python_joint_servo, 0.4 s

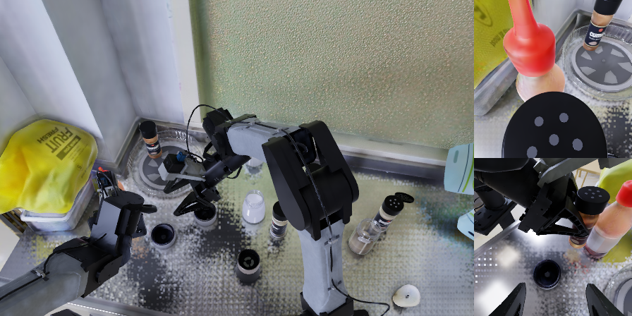R joints 24 112 74 -46 -62 -82, 274 52 114, -31 82 -47, 94 34 -2, 61. L joints -31 60 19 -4 -33 -28, 275 173 91, 79 16 -59, 19 -98 -1, 37. Camera -139 -46 805, 60 -6 -80, -10 -100 0
right.servo_j([0.416, 1.957, 1.292, -0.807, -1.077, -1.438])
right.gripper.move(0.061)
left.servo_j([-0.534, 1.042, 0.336, -0.070, -0.573, -0.481])
left.gripper.move(0.037)

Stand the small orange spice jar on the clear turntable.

right.gripper.move(0.062)
left.servo_j([-0.543, 1.050, 0.347, -0.071, -0.588, -0.492])
left.gripper.move(0.000)
